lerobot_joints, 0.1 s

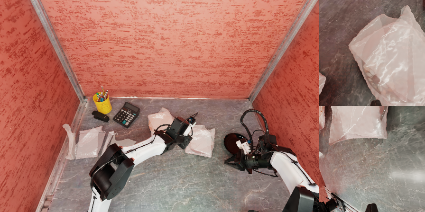R joints -17 79 49 -56 -46 6, 250 -258 111, 25 66 -71, -26 -66 -70, 0. L joints -45 116 84 -13 1 0, 389 -83 105, 50 -51 -70, -71 -70 0, 0. Camera -64 66 870, 65 -1 -76, 0 -100 2
{"right_j1.pos": -16.8, "right_j2.pos": 79.0, "right_j3.pos": 48.7, "right_j4.pos": -55.9, "right_j5.pos": -46.0, "right_j6.pos": 5.7, "right_grip.pos": 0, "left_j1.pos": -44.6, "left_j2.pos": 116.3, "left_j3.pos": 84.4, "left_j4.pos": -12.7, "left_j5.pos": 0.7, "left_j6.pos": 0.1, "left_grip.pos": 0}

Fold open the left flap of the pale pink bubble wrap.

{"right_j1.pos": -16.8, "right_j2.pos": 78.9, "right_j3.pos": 48.7, "right_j4.pos": -55.9, "right_j5.pos": -46.0, "right_j6.pos": 5.7, "right_grip.pos": 0, "left_j1.pos": -45.1, "left_j2.pos": 123.4, "left_j3.pos": 90.5, "left_j4.pos": -11.9, "left_j5.pos": 0.4, "left_j6.pos": -0.2, "left_grip.pos": 0}
